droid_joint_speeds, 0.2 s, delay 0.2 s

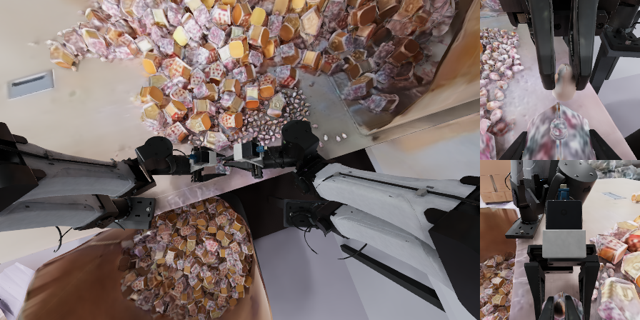R joints 37 84 14 48 -56 -18, 142 -23 113, -10 97 -21, 100 10 -1, 11. L joints -50 100 12 62 32 14, 142 0 44, 8 -92 -38, -100 -9 1, 55. Camera 69 -57 528, 19 0 -98, 3 -100 1

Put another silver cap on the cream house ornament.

[0.02, 0.08, 0.00, 0.10, 0.02, 0.03, 1.00, 0.00, 0.00, 0.00, 0.00, 0.00, 0.00, 0.52]
